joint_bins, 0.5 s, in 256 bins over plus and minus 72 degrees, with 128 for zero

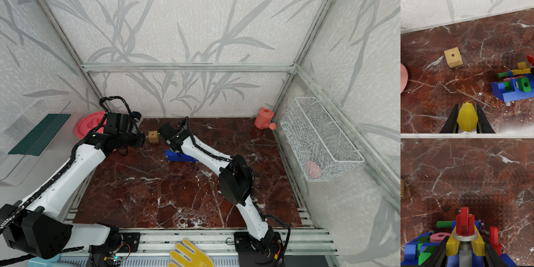R joints 47 127 116 -52 30 42, 422 27 143, 63 -6 -77, -5 -100 3, 39. L joints -13 83 77 -41 0 1, 391 217 231, 66 -15 -74, -22 -97 -1, 17. Camera -53 -57 797, 64 0 -77, 0 -100 0

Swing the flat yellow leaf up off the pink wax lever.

128 128 128 128 128 128 94 128 128 128 128 128 128 30
